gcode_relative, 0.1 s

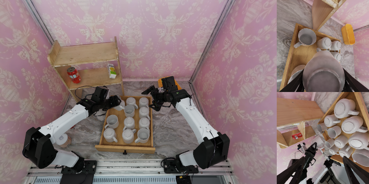R 320 -106 274, 35 68 -64, -46 -47 -75, 95. L 347 102 198, 56 -39 -74, 7 -86 50, 74. Camera -125 -55 890, 63 0 -77, 0 -100 -1

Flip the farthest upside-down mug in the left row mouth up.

T1 G91 G1 X-1.6 Y7.6 Z8.1 A2.3 B2.1 C-0.1 S94.8
T2 G91 G1 X-2.7 Y-1.0 Z0.4 A-3.1 B-0.6 C0.1 S61.7
